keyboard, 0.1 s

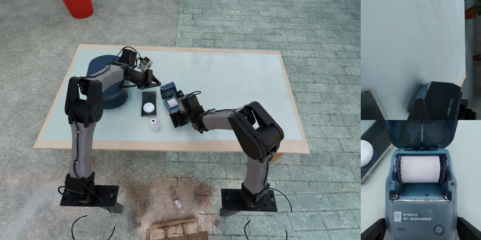R 19 809 511, -34 73 60, 87 0 50, 90. L -90 760 651, 79 58 19, 61 -77 -18, 0. Camera 843, 2 86 51, 100 -2 0

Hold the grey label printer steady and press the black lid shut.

R> x5
